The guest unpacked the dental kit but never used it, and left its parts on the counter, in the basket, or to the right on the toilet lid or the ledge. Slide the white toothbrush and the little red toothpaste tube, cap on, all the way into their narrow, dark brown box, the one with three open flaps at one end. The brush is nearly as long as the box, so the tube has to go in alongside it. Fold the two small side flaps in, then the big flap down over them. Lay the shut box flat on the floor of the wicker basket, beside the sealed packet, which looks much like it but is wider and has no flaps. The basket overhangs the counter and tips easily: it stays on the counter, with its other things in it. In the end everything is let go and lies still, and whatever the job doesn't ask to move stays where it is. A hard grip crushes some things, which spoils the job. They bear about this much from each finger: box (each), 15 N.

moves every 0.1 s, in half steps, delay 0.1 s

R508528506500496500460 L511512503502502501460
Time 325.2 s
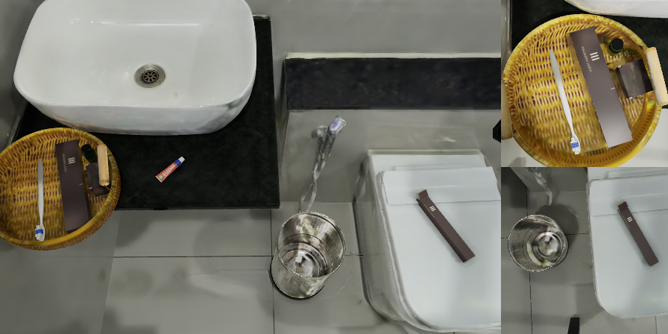C561 R590605321501591542600500498095 L410603318496590544600502504095

R518556514498494500460 L522522507506504500460
R526574520500490498466 L532530511509506502460
R519540524508490498486 L523514511511504501479
R516534531512488499493 L520510515515502500489
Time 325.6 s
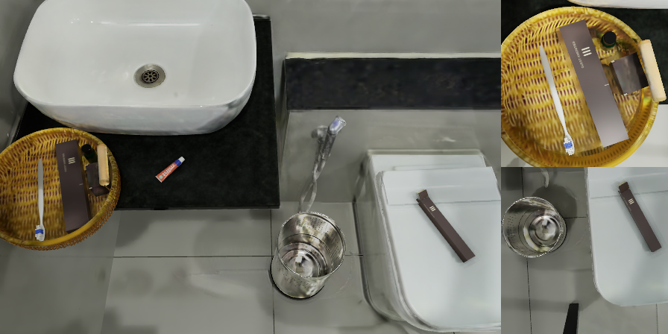C561 R593616321500594535600501499045 L414608317498590543600502501041

R517538535514486498500 L523512519516502500500
R521560534510484499500 L532524519515504500500
R514538530510486499500 L523512517513504501500
R515536535512486499500 L521510519515502500500
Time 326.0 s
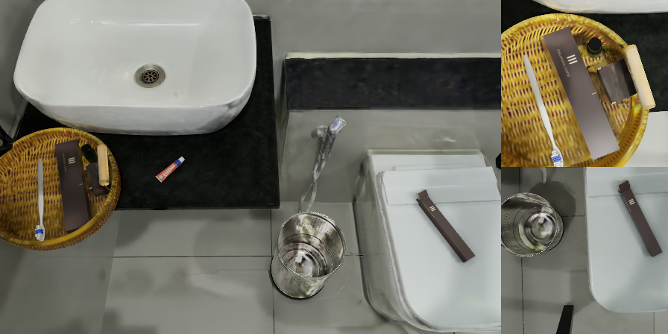C561 R596626323499594535600501502042 L418613318499588547600502497035

R520546538512486499500 L522512521517502502500
R524570537506484500500 L532520519517504502500
R519552532506486500500 L522510515515502500500
R518548537508486500500 L519508520516502500500
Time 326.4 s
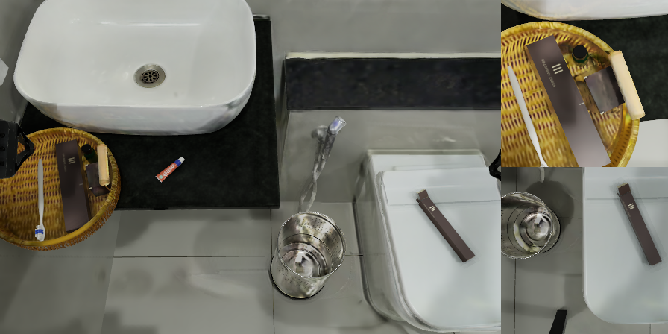C561 R600638326497594534600501507042 L423618320500586550600503493035

R520550538510486499500 L522510521516502500500
R524568537508486500500 L532520521516504500500
R518552530506488500500 L523510519515502500500
R517550533508486500500 L521510519515502500500
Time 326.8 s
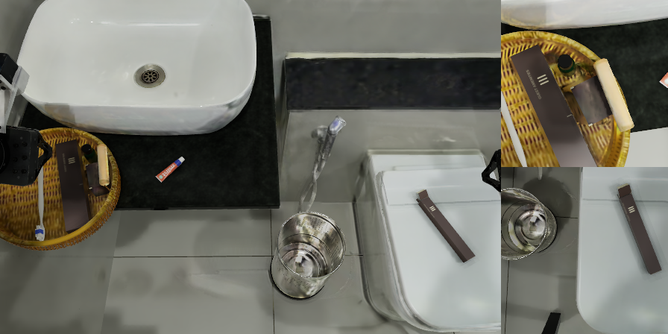C561 R603646328496594534599501511042 L427622321502585553599504491035

R520550536510486499500 L522510521516502500500
R524570537506484500500 L532518521516504500500
R518554529504488501500 L523510517514502498500
R518552530506486500500 L522506521516500498500
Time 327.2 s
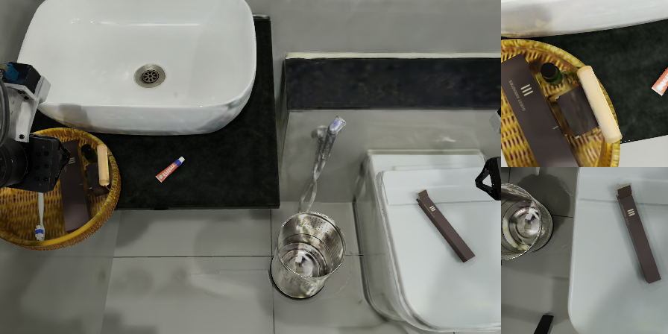C561 R606657331494594533599501515042 L431626322503583556599505488035

R520552532510486499500 L524508523518500499500
R525570533506486500500 L532516521518504499500
R517556525504488501500 L523510517515502500500
R516554529506486500500 L522506521516502498500
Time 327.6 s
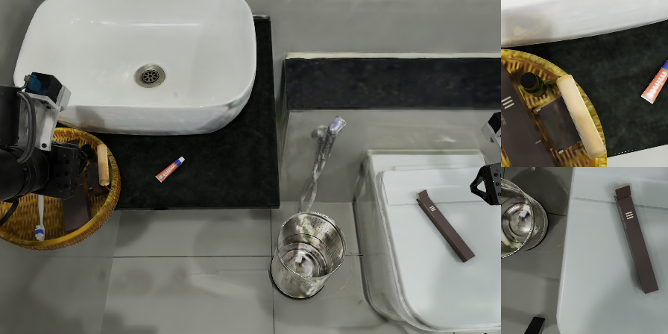C561 R609667334493595532598501519042 L435631324504581559599506485035

R519556532508486500500 L524506523518502499500
R525574533507486502500 L533516523518504499500
R516558523505488503500 L523508519516502498500
R516556523505488503500 L524504521518502498500
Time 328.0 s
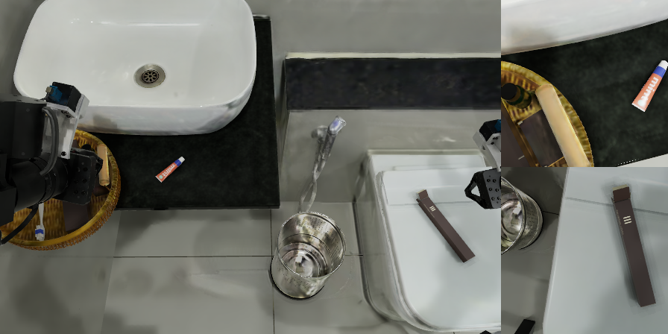C561 R612677337492595531597501524042 L439635325506578562598507482035

R518556529506486500500 L527506524518502498500
R522572531506486500500 L535516522518504498500
R520552528506488500500 L523508519516502498500
R523546535508488500500 L524510523516500498500
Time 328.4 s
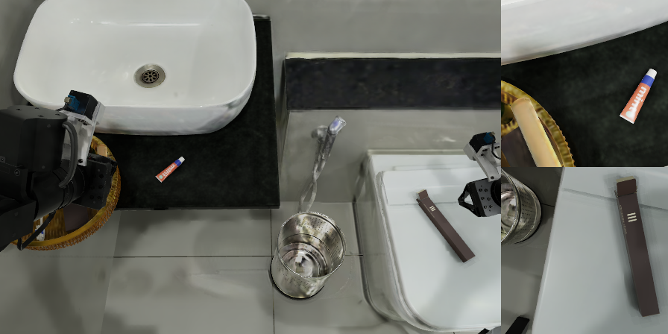C561 R615691337490596527596502528042 L444639326508575566597508479035

R528546545510486499500 L527512524516502498500
R532564545508486500500 L535522524516504498500
R520552528507488502500 L524514521512502499500
R519552526505488503500 L526510522514502498500
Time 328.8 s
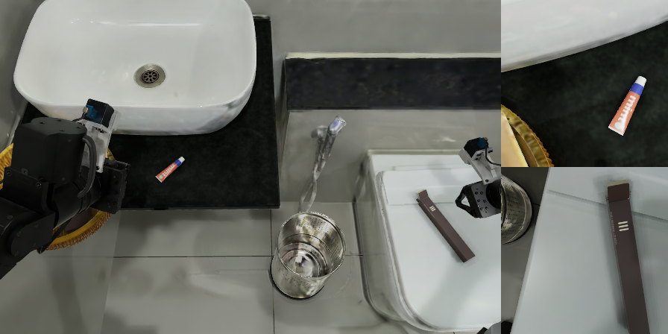C561 R619699341490596528595501532042 L447643328509572568597510477035

R520554532507488502500 L529508524516502498500
R528570538506486500500 L535520522516504498500
R517556525505488503500 L525516518514502498500
R516556521503488503500 L526512520516502496500
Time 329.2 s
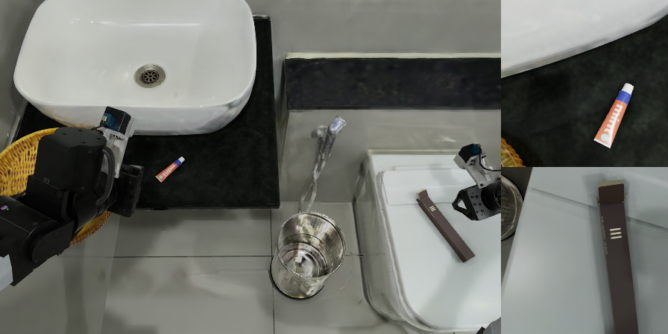C561 R622709345489596527593501536042 L452648329511570571596511474035

R520558528505488503500 L531508523517502496500
R525568533505488503500 L535514522518504498500
R515558519503490503500 L528510520514502498500
R509550512501490504500 L521504519514500497500
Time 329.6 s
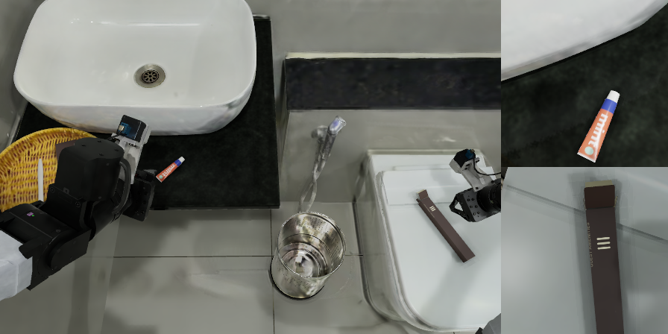C561 R626719348488596526592500540042 L456652331513567573595513471035

R508540515503490503500 L519498520514500497500
R511538518503490503500 L518502516514502497500
R507538511503492505500 L518506512510502498500
R503534505501492506500 L515504511510502498500
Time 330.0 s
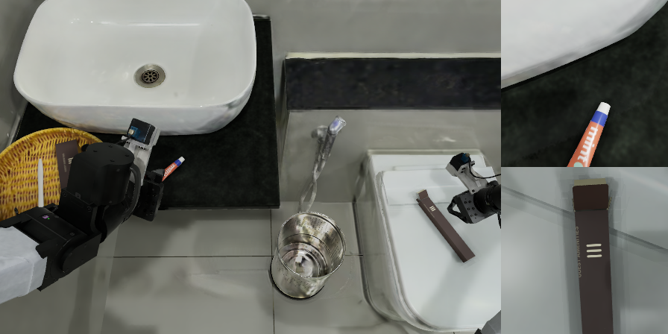C561 R628726350488596526590499543042 L458654332514564575595513471035

R501528504501494506500 L515500511510500498500
R500524506501494506500 L513500509508500498500
R499524504501494506500 L511500510508500500500
R499524504501494506500 L509502510508500500500
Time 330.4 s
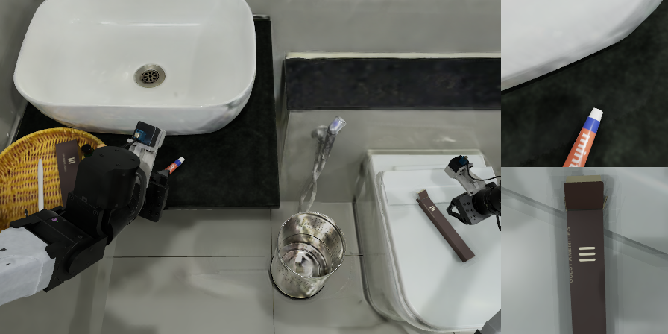C561 R629728351488596526589499545042 L460655333515563577594513470035

R498526500500496508500 L508502508506500500500
R496520499500496508500 L508502506
R493514498500496508500 L505498505
R491510496500496508500 L505496505
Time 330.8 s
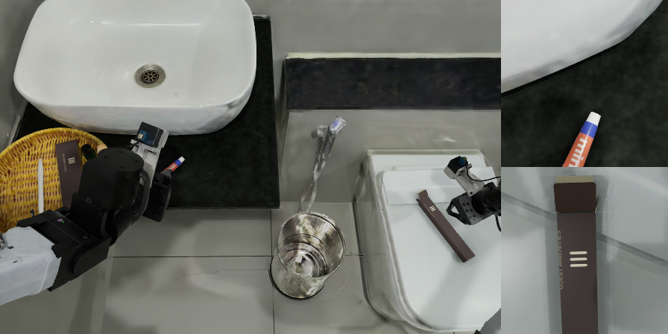C561 R630731352488596526589499546042 L461656334515562577594514470035

R491510496500496508500 L503496503
R491510496500498508500 L503498503
R490510494500498508500
R490510492498498507500
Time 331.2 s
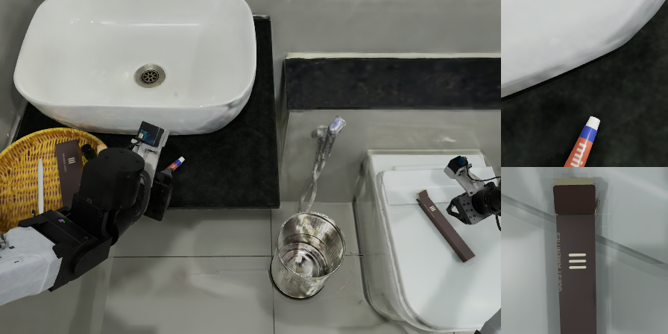C561 R630731352487596526589499546042 L461655334515561578595514471035

R492506494
R496502499
hold
hold
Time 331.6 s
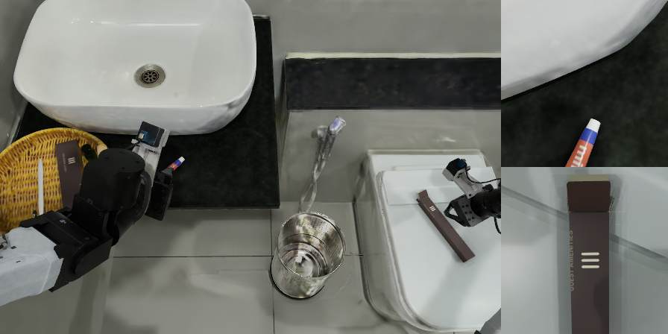C561 R629732351485596525588502547042 L461655334515560578595514471035

hold
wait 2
R504522493498500499500 L502518516
R509542487493500496500 L504536534
R514560482490498494500 L506550548
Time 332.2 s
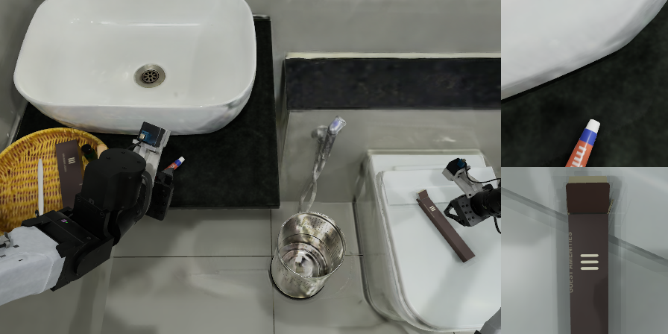C561 R629733351484596525588502547042 L462657335515561578594515470035

R517564479490498492500 L508544556503502495500
R519542485492500492500 L508508549510502491500
R522534488493500489500 L515496552514504490500
R521530495495500489500 L521490550514504490500
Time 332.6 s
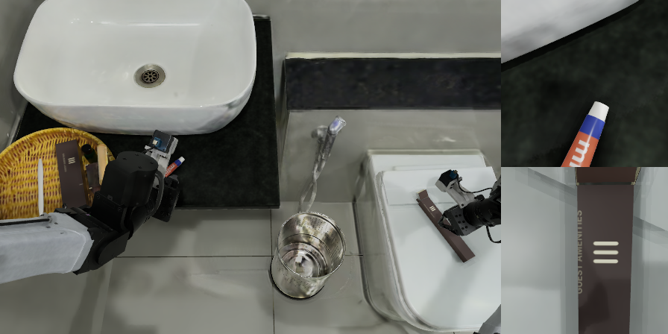C561 R629743348484597520588505548042 L461669339513564576594516470035

R521528495496500491500 L518496545510502491500
R516530492496500493500 L513502536508502492500
R514526490496500493500 L512498530508502492500
R515522494498500492500 L511498528508502492500
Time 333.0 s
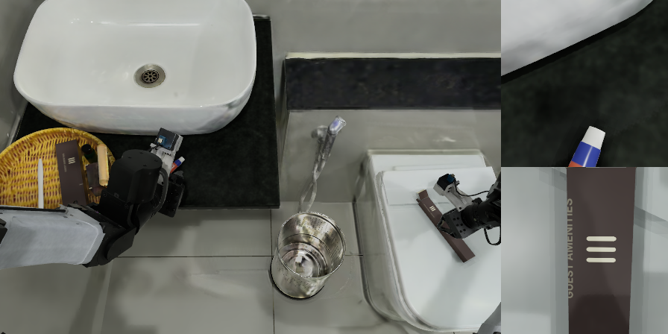C561 R630747347485597518588504548042 L462673342514563576594516470035

R514514497500500494500 L510492524507500494500
R514512498500502494500 L510492524507500494500
R514512498500502494500 L510494522507500494500
R515516500500502494500 L510498522505500495500
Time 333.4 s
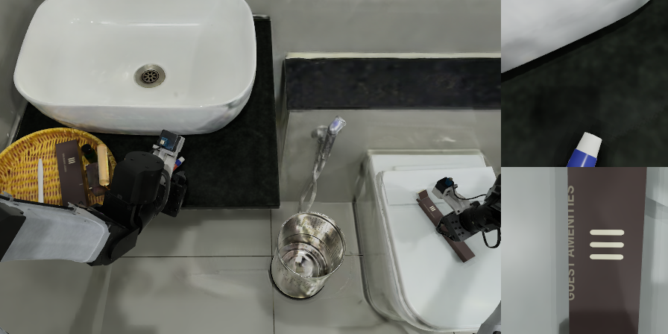C561 R630750347485597518587504548042 L463675343515562577594516469035

R512518499499500494500 L509500520505500495500
R512516497 L509500518
R512508497 L508500515
R512504497 L505502511
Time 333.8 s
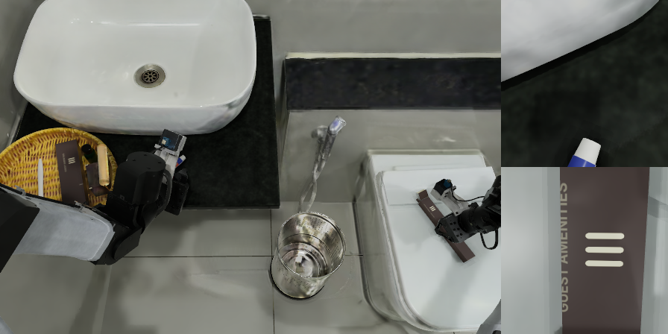C561 R630752347485597518587504548042 L464675345516560578594515470035

R514502498499502494500 L502502510
R512502499499502494500 L502500508
R511502495 L502502508
R509502496 L502502508
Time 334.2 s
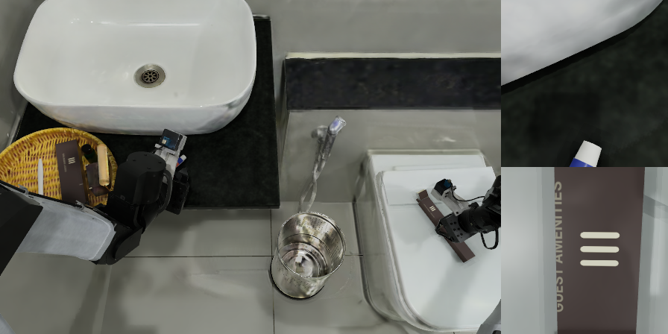C561 R631752347486597518587503548042 L464675345516559579594515470035

R505502497 L501502506
R503502497
hold
hold
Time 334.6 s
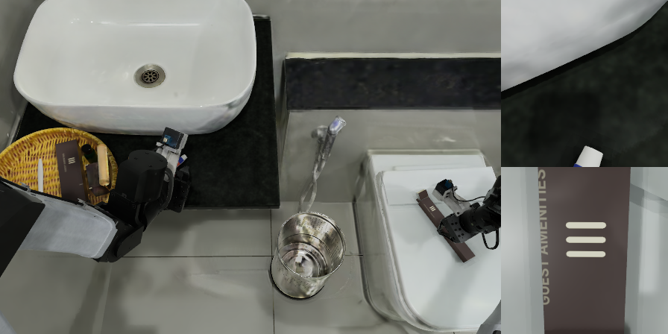C561 R632752347488598518588502548042 L465675346516559579594515470035

R497502497
R497500497
R497502497
R495502497
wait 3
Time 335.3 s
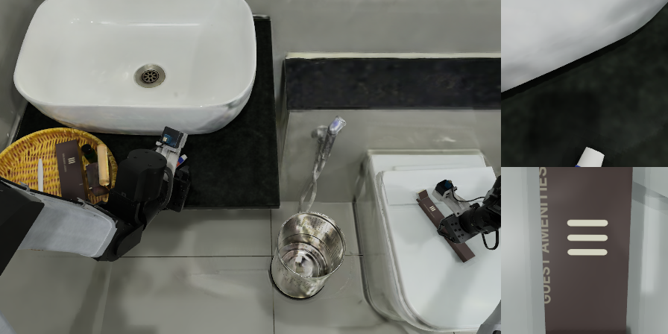C561 R632752346488598518588502548042 L464675346516560579594514470035

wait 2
R500500500500500500495 L496500501
R500500500500500500495 L493500504
R500498500500500500495 L491504504
R500498500500500500495 L495506503
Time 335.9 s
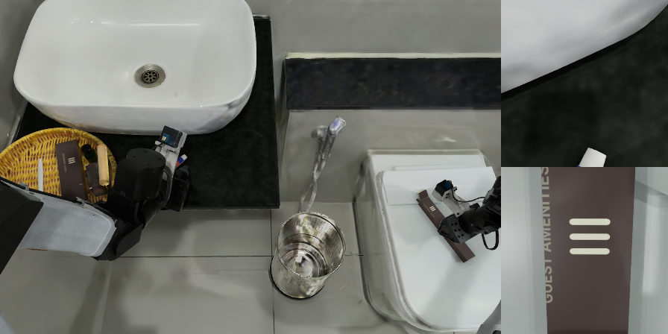C561 R632752346488598518588502548037 L464675347516560578594514470035

R500498502502500500495 L498506500
R500498502502500500495 L500506500
R501498504502500500495 L498506500
R501496504502500500495 L500506500
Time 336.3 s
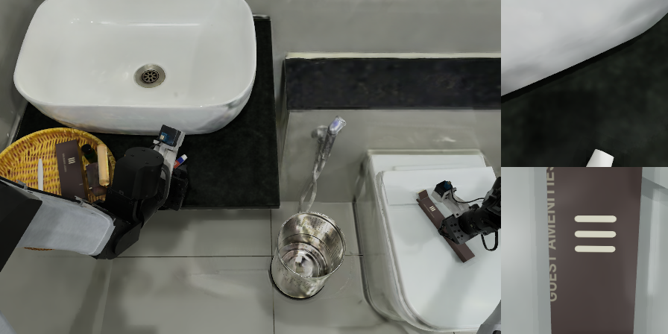C561 R632753346488598518588502548030 L464675347516560578594513470035

R501496504 L498506500
R501496504 L500506500
R501496504 L500506498
R501496504 L500506498
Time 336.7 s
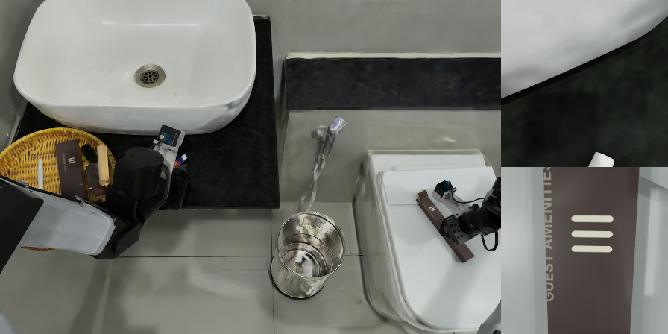C561 R632753346488598518588502548028 L464675347517559579595513470035

R501498504 L499506496
R501498504 L497506497
R501498504 L497506497
R501498504 L497506497
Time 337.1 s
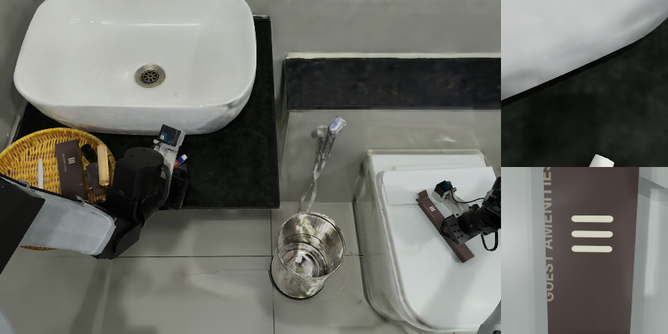C561 R632753346488598518588502548028 L464675348517559579594513470035

R501498504 L497506497
R501498504 L497506497499502502495
R501498504 L497506497498500500495
R501498504 L497506497498500500494
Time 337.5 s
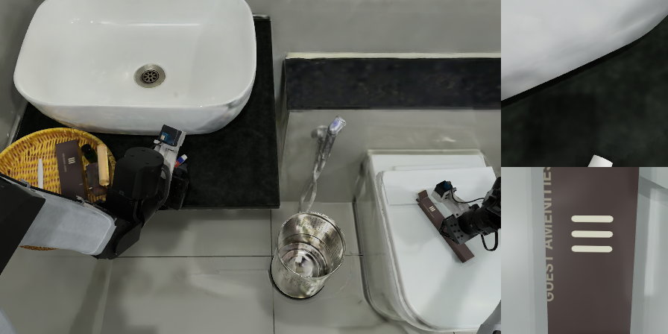C561 R632753346488598518588502548028 L464675348517559579594514469032

R501498504 L495506497498500500494
R501498504 L495506497498498500494
R501498504 L495506495498498500494
R501498504 L497506495498498500494
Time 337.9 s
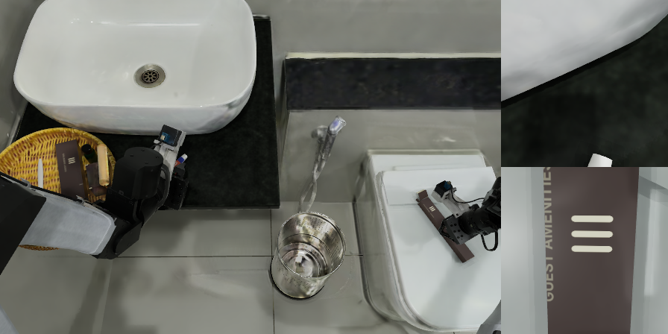C561 R632753346488598518588502548028 L464675348517559579594514469022

R501498504 L499506494498500500494
R501498504 L500506494498500500494
L502506493498502500494
L502506493496502501494
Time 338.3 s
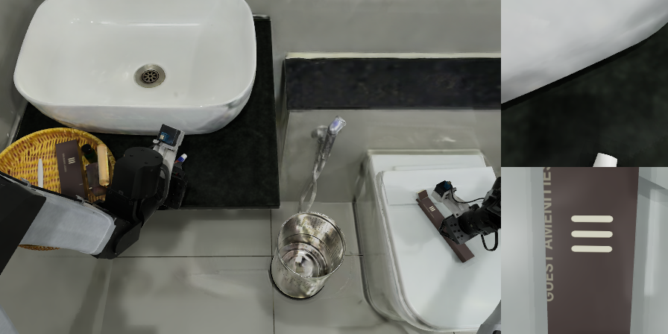C561 R632753346488598518588502548028 L463675348516559579594514470016

L502506493496502501495
L500508494496500501495
R499500496 L500508494496500501495
R497498497 L500508494496500501495
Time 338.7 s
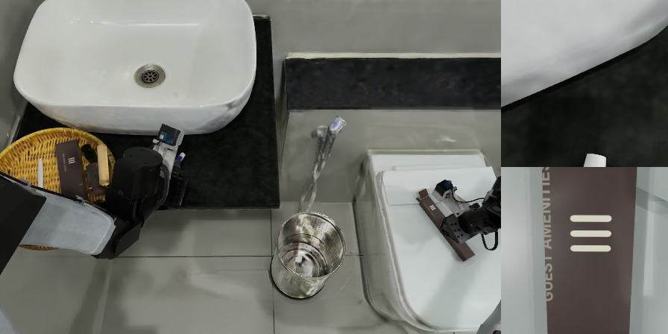C561 R632753347489598519588501548028 L463675348516558580594514470010

R497498497 L499508494496500501495
R499498496 L499506494496500501495
R499498496 L497506495496500501495
L499506494496500501507
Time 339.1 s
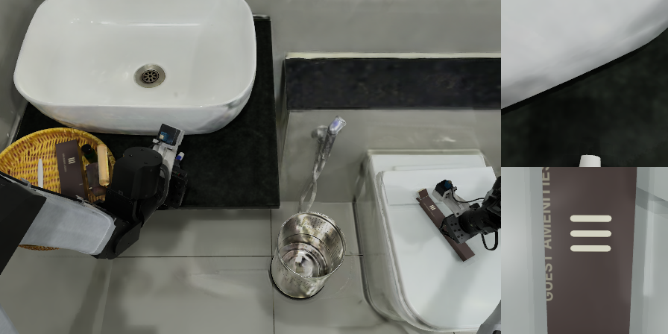C561 R632753347489598519588501548028 L463675348516558580594514470008

L499506494
L499506494
L497506495
L497506497
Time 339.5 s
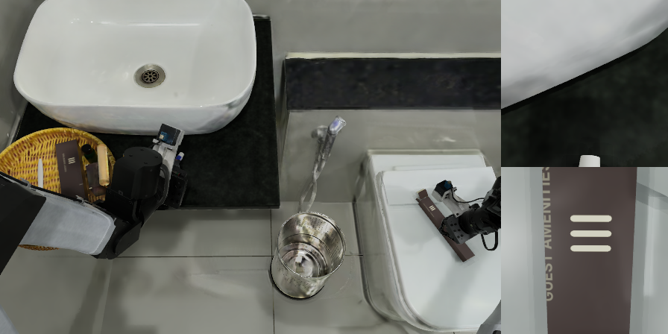C561 R632753346488598519588501548028 L463675348516558580594514470008

L499494494
L500482492
L500470484499484502500
L501460481501468504500
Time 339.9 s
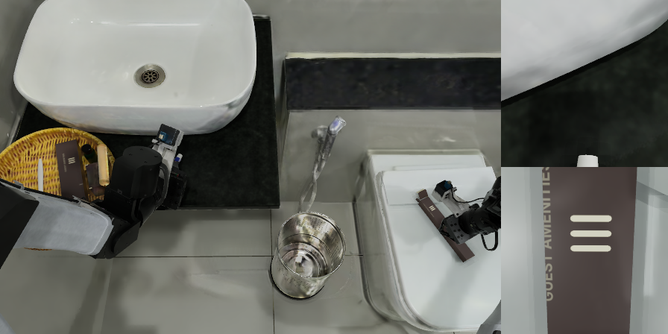C561 R632753346488598518588501548028 L463675347515561578594514471007

L502458485505456505500
L499456496509446504500
L496454509515440502500
L495454512517436502500
